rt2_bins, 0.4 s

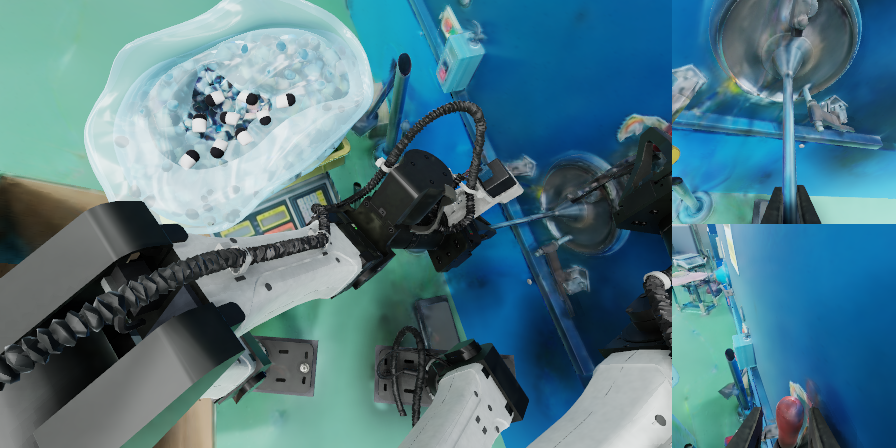R 251 -301 783, 98 -8 -19, -9 -100 -3, 28. L 207 -188 616, 15 -89 -43, -92 -28 27, 8. Camera 52 -2 1071, 32 6 -95, 7 -100 -4

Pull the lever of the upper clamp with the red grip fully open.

0 128 128 129 128 128 128 181 128 128 128 128 128 128 255
